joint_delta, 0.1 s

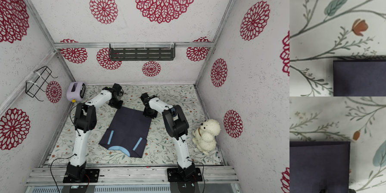R joints 27 125 94 -54 5 43, 391 -120 22, 14 -5 -99, -28 -96 1, 22. L joints -19 138 117 -60 0 -1, 478 146 28, 17 -5 -98, -29 -96 -1, 21. Camera -130 -67 875, 65 -1 -76, -1 -100 0

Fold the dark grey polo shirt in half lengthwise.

R500493508489501496499 L501497499499503501499
